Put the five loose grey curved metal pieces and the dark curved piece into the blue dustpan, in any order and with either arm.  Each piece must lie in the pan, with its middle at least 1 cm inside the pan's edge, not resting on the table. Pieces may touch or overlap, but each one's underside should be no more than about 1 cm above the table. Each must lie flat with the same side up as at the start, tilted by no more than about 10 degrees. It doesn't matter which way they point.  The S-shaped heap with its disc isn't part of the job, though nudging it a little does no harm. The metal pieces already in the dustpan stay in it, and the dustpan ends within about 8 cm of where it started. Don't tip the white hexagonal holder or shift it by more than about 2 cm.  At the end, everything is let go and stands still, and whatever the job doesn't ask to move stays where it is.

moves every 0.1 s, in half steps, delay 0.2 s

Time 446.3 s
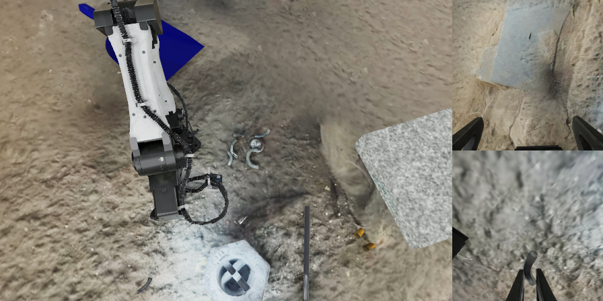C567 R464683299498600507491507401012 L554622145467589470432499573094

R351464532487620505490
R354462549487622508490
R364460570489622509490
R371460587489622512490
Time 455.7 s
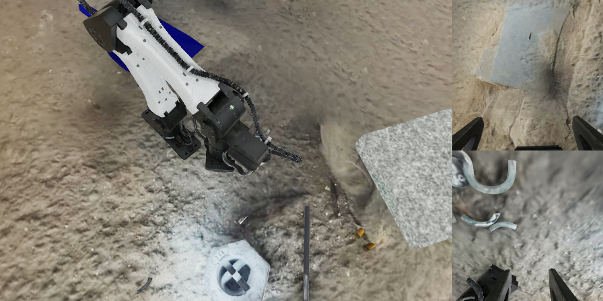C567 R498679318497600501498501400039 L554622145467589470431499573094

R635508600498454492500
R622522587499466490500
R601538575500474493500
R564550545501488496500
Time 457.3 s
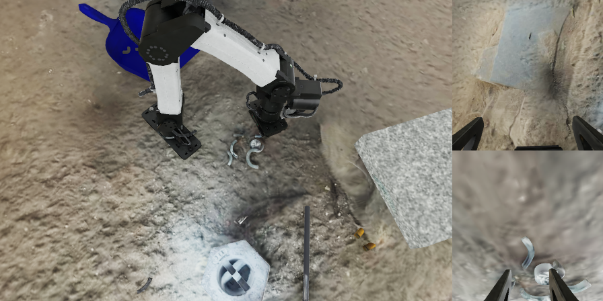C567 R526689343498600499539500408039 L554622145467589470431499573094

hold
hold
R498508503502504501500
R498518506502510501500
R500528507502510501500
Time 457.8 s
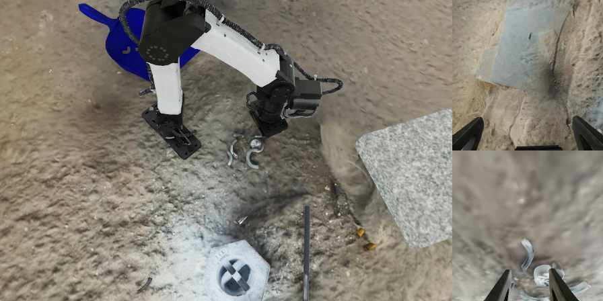C567 R526689343498600499539500408039 L554622145467589470431499573094

R500532507502508501500
R504526505
R506518502
R508510503
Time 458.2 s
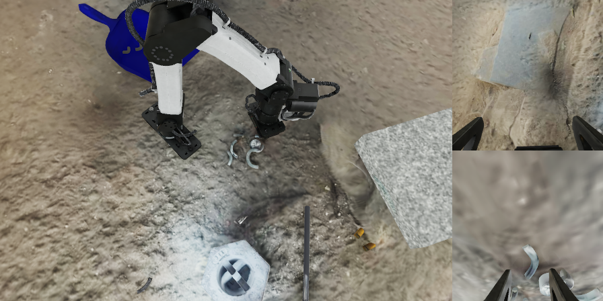C567 R525693344496600499535501406039 L554622145467589470431499573094

R506506502
R503506502
R503506502
R503506502
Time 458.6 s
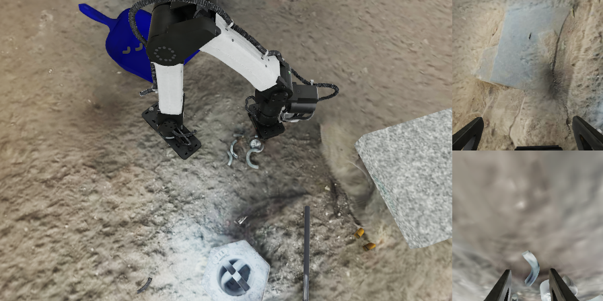C567 R525695344497600499534501406039 L554622145467589470431499573094

R502506501
R502504501501500498461
R502502501501500498461
R499502502502500501483
R499498502502500501486
R499498502502500501486
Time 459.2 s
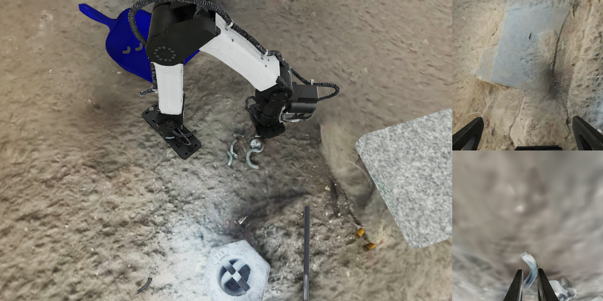C567 R526695344498600499534500406015 L554622145467589470431499573094

R499498502502500501486
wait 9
R499474502
R499452502
R478426475500508500490
R457406449498518496490
R417420413498534496490
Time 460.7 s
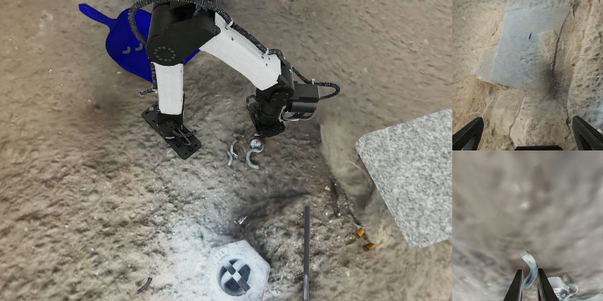C567 R525693345496600501534502406015 L554622145467589470431499573094

R390446387497546498490
R364478380497554505490
R354494385499556509490
R361490387498560506490
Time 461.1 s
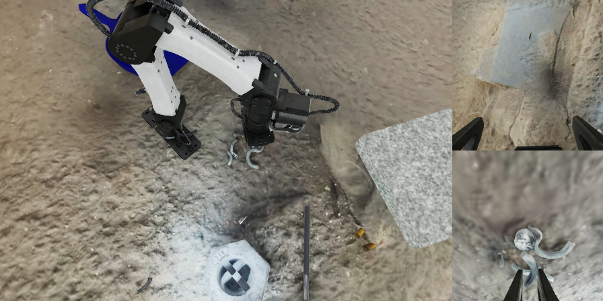C567 R515682331501600502512502401015 L554622145467589470431499573094

R367486389496564502490
R362486400496568502490
R356488413498570503490
R345488437498574503490
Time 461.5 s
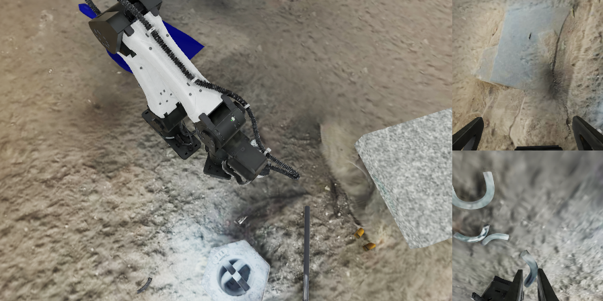C567 R494681310500600503469503405015 L554622145467589470431499573094

R339486452497576505490
R334482478497580505490
R332480495497582505490
R334476521497586505490
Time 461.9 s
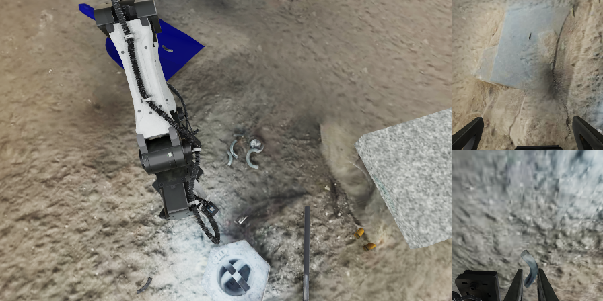C567 R469681298501600504428503431015 L554622145467589470431499573094

R337474538497588505490
R346472560497590508490
R352470576497592508490
R368470599497592508490
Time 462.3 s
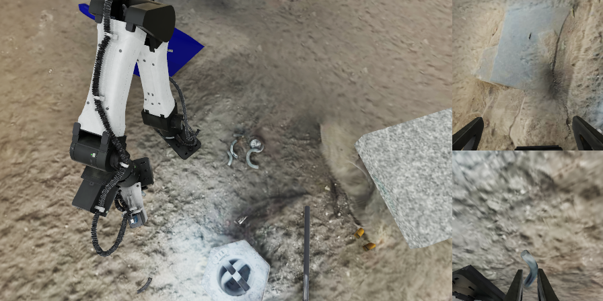C567 R442680302503600504402504480015 L554622145467589470431499573094

R380470617499594509490
R402472634500592507490
R420472644502592508490
R445472656502592508490
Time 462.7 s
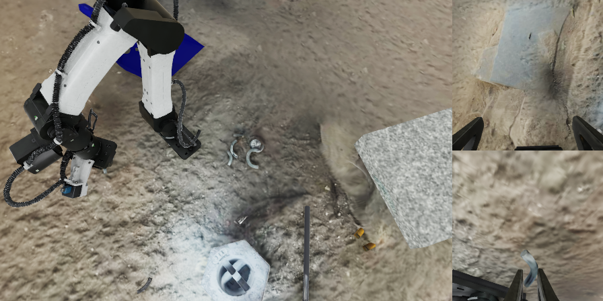C567 R420679318505600501407504536015 L554622145467589470431499573094

R464472661504590508490
R492474666504588508490
R509474665506586506490
R539478661506582506490
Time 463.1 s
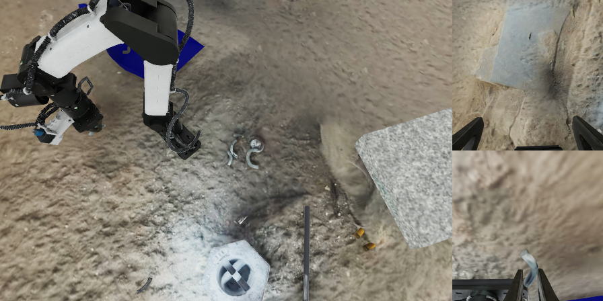C567 R412678343505600499442504581015 L554622145467589470431499573094

R556478656507576504490
R573480650507570504490
R579480647508566503490
R582482647508560503490
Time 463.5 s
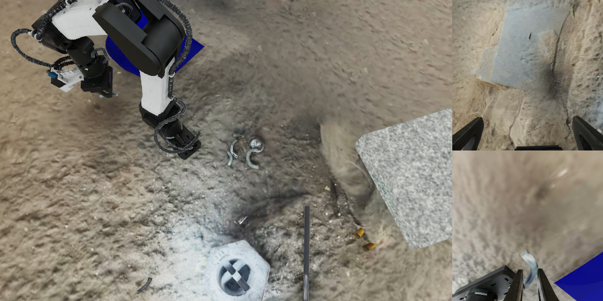C567 R418677370503600496491504600015 L554622145467589470431499573094

R582488647506556499490
R581494648506550499490
R578498653508546498490
R563528629512532501490
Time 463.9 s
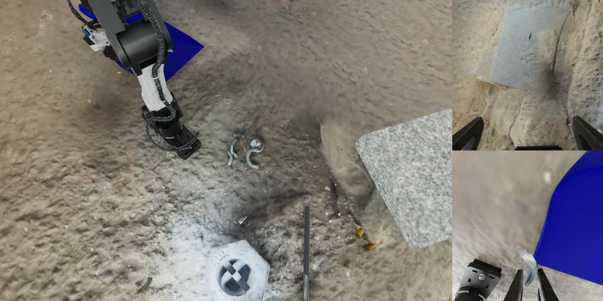C567 R432676393501600494532505594015 L554622145467589470431499573094

R547558606513520499490
R526570566513506499490
R511566544513500499490
R508548527513496499490
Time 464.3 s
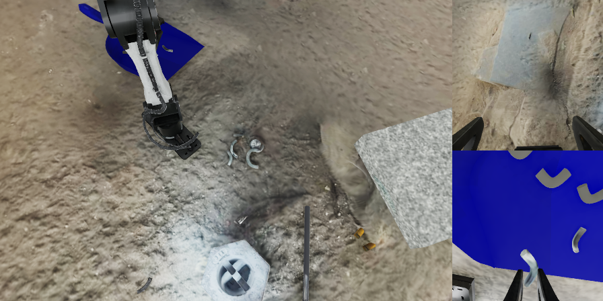C567 R442683410500600493552506585015 L554622145467589470431499573094

R507534522513498499490
R508520520511498498490
R509510516508498498490
R510506514507498497490
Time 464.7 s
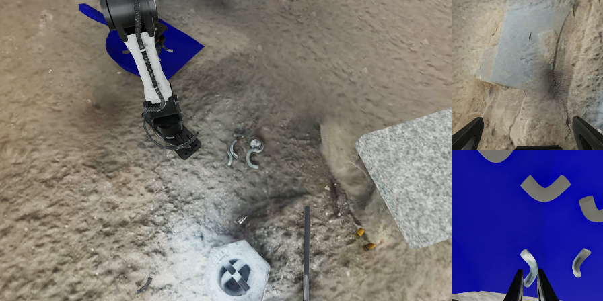C567 R442691412500600494552505585015 L554622145467589470431499573094

R509504511507498497490
R510502509507498497490
R510502509507498497490
R511502505
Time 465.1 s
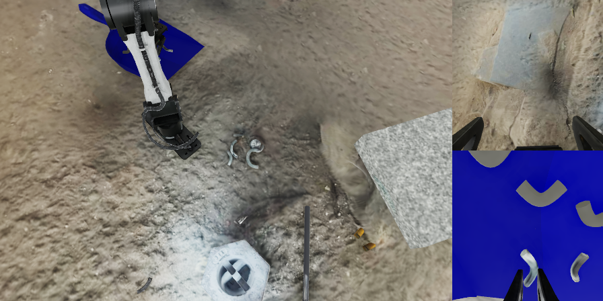C567 R441691413500600496552504585015 L554622145467589470431499573094

R509500504
R507498504
R504494505
R502494504
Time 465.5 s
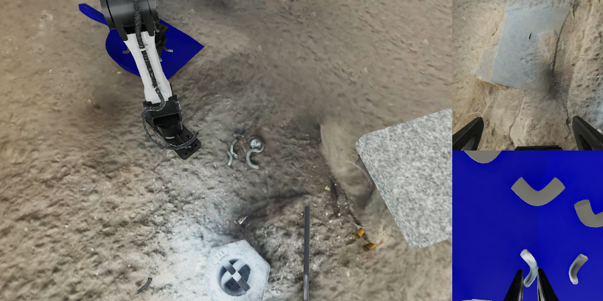C567 R442692413500600497551503586015 L554622145467589470431499573094

R502494501
R502494501
R499494502
R499494502
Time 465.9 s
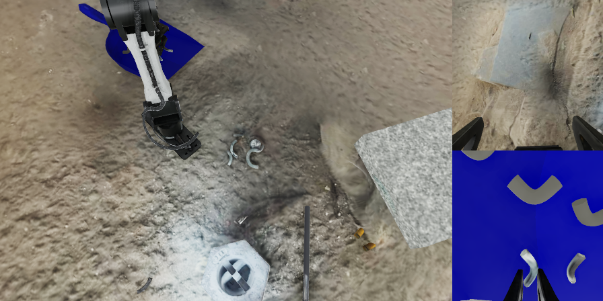C567 R443692414501600497551502586015 L554622145467589470431499573094

R499496502
R499496502
hold
hold
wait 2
